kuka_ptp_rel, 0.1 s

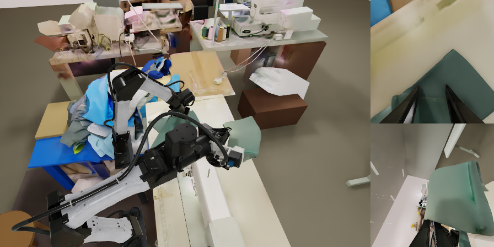R joints 13 66 68 -8 -6 73, 382 -115 410, 94 32 -10, 0 -30 -95, 4. L joints 12 107 60 -22 -17 -36, 372 353 18, 28 36 -89, 78 -62 -1, 47. Camera 146 -442 875, 20 64 -75, 96 -29 0

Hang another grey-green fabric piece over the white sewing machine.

R: PTP_REL {A1 -5.28, A2 -1.18, A3 0.21, A4 -1.94, A5 -2.77, A6 -0.39}
R: GRIP(0.0)
L: PTP_REL {A1 -0.59, A2 -0.68, A3 -0.89, A4 0.19, A5 -0.15, A6 -0.17}
L: GRIP(45.8)
